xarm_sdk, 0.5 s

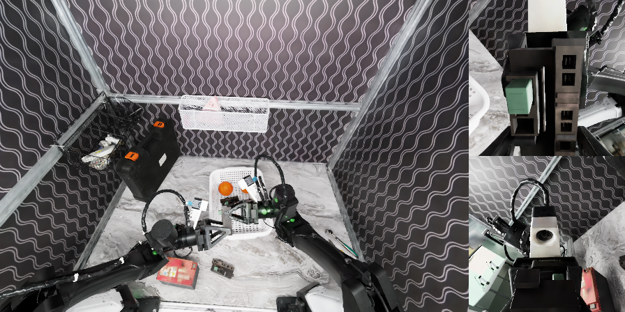R 221 -34 302, -9 100 1, 62 6 -78, 41. L 182 -26 271, 20 -98 5, -63 -9 77, 55. Camera -74 -43 884, 68 -2 -73, -1 -100 1
right.set_servo_cartesian([221.5, -33.8, 301.8, -89.4, -38.5, 4.9])
right.set_gripper_position(371)
left.set_servo_cartesian([182.0, -26.4, 271.2, 86.3, -39.2, 13.7])
left.set_gripper_position(499)

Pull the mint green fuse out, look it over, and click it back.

right.set_servo_cartesian([221.3, -33.9, 302.0, -89.3, -38.6, 5.0])
right.set_gripper_position(0)
left.set_servo_cartesian([196.0, 1.8, 280.9, 88.4, -39.6, 10.2])
left.set_gripper_position(619)
